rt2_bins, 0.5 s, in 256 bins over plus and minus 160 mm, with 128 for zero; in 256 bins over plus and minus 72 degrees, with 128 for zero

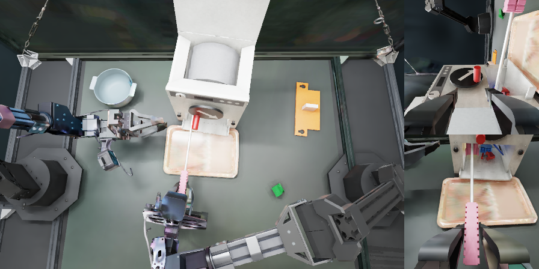R -3 60 77, 80 -10 -60, -11 -99 2, 18. L 148 115 141, 4 -100 0, 1 0 -100, 39. Camera -5 0 703, 22 2 -98, 1 -100 -1

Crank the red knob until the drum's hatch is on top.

0 147 130 127 128 128 126 255 128 128 128 128 128 128 71
